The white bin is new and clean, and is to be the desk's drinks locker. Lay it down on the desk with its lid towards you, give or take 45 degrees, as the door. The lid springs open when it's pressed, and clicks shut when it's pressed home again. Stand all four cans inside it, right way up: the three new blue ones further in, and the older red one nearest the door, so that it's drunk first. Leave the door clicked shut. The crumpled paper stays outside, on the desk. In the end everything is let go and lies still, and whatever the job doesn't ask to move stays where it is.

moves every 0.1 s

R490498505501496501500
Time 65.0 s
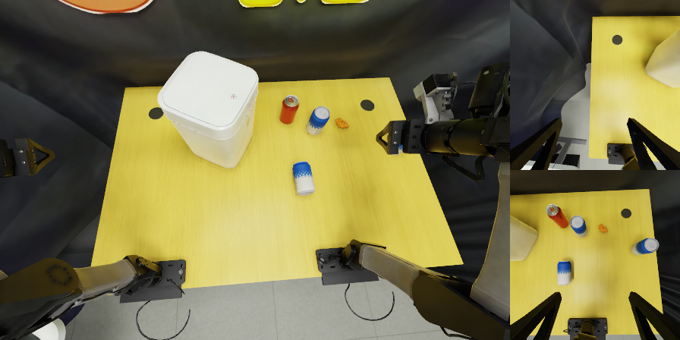C569 R590602311497586551600500506092 L380604297497586550600499509092

R481496509502493502500
R466493516504488503489
R455488522506484505489
R444482527508481506481
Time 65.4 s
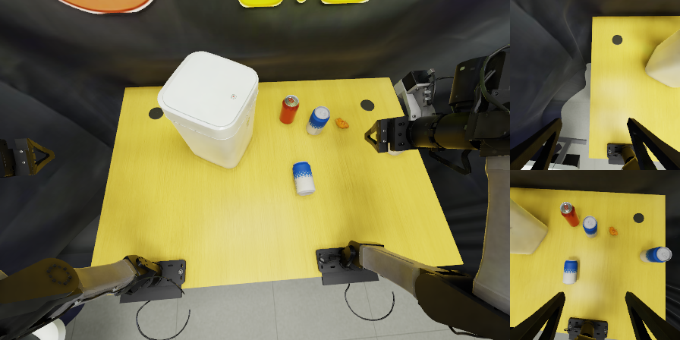C569 R580603315489586550598501519079 L380604297497586550600499509092

R438479530510481508486
R433479530511480508479
R432479530511481509485
R431478530511482509479
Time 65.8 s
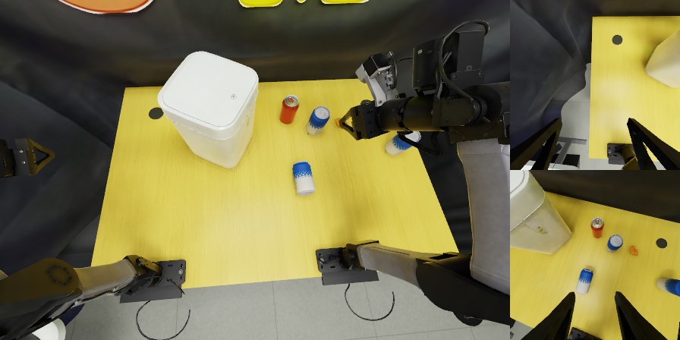C569 R560600323474582551591503541051 L380604297497586550600499509092

R431478530511482510485
R430478528512482510479
R430477527512483510485
R428476526513483510479
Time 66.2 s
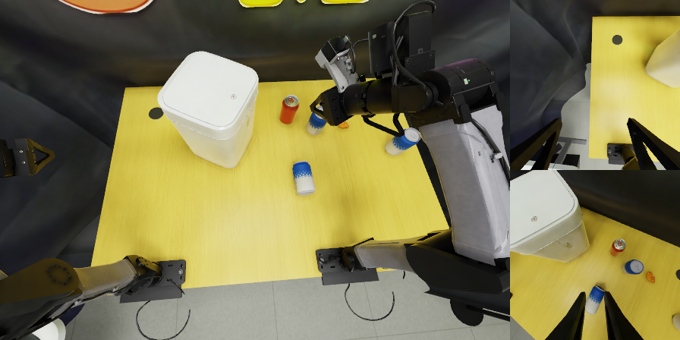C569 R539597331459576550581505558023 L380604297497586550600499509092

R427474526514483510485
R427476525515483510481
R427475524515483510488
R427479522515484510500
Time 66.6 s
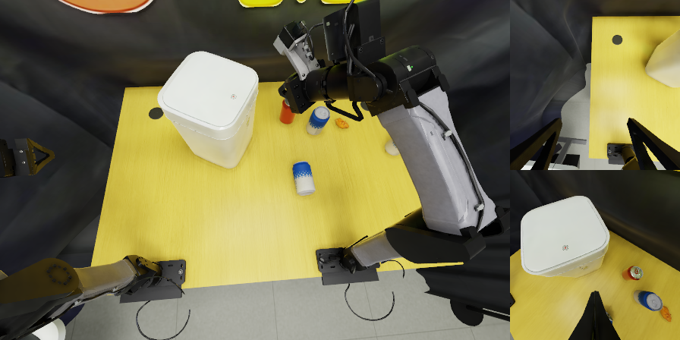C569 R517594338446568550570503571000 L380604297497586550600499509092

R427482521516484510500
R433491517513487508500
R438496516512489507500
R451500512509492506500
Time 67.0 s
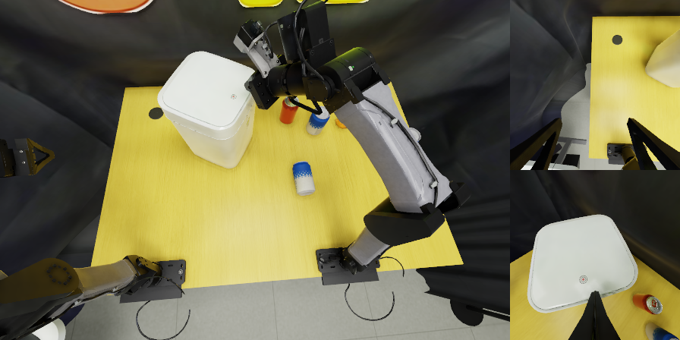C569 R498597342438562547561501579000 L380604297497586550600499509092

R462503508506494505500
R476498506506496504500
R484495505505498503500
R489496505504498503500
